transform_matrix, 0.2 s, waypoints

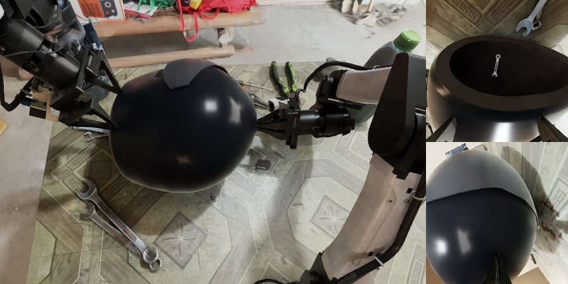R 348 -199 109, 20 96 -20, -42 -10 -90, 0. L 374 91 180, -10 -58 -81, 100 -5 -8, 88. Camera 57 -2 552, 50 -18 -85, -18 -98 10
right matrix: 0.884 -0.421 0.201 0.348 -0.267 -0.104 0.958 -0.199 -0.383 -0.901 -0.205 0.109; gripper: 0.000
left matrix: -0.009 0.995 -0.096 0.374 0.815 -0.049 -0.577 0.091 -0.579 -0.084 -0.811 0.180; gripper: 0.088

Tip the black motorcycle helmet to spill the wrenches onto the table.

right matrix: 0.887 -0.416 0.203 0.352 -0.263 -0.094 0.960 -0.197 -0.380 -0.905 -0.193 0.105
left matrix: -0.022 0.994 -0.104 0.371 0.807 -0.044 -0.588 0.086 -0.589 -0.097 -0.802 0.181
